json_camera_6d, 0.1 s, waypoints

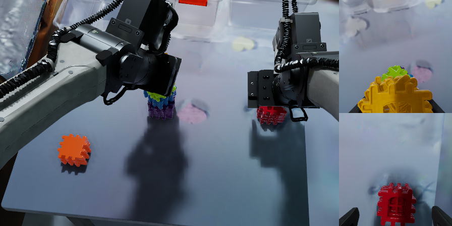R 213 -38 769, 3 7 100, 100 1 -3, 85. L -26 -77 711, 22 -3 97, 93 31 -20, 61. Camera 733, -2 -49 -87
{"right": {"position": [0.213, -0.038, 0.769], "rotation": [0.008, -0.997, 0.074, 0.999, 0.006, -0.031], "gripper": 0.085}, "left": {"position": [-0.026, -0.077, 0.711], "rotation": [0.299, -0.949, -0.097, 0.928, 0.312, -0.202], "gripper": 0.061}}

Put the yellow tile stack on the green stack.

{"right": {"position": [0.213, -0.038, 0.769], "rotation": [0.009, -0.997, 0.075, 1.000, 0.007, -0.026], "gripper": 0.086}, "left": {"position": [-0.026, -0.076, 0.713], "rotation": [0.296, -0.951, -0.096, 0.929, 0.309, -0.202], "gripper": 0.020}}
